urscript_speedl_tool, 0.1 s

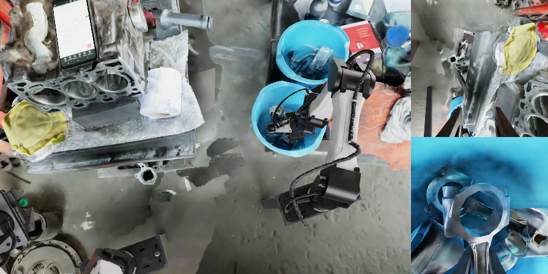R 324 1188 323, -22 96 15, -15 -19 97, 18. L -362 610 12, -10 90 43, -33 -44 83, 37. Camera 1247, 0 97 23, 100 0 0

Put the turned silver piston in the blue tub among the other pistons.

speedl(in_tool([-0.003, -0.006, 0.012, 0.03, 0.00, 0.01]), a=5) # right
rq_move(255) # right
speedl(in_tool([0.000, 0.000, 0.000, 0.00, 0.00, 0.00]), a=5) # left
rq_move(152) # left
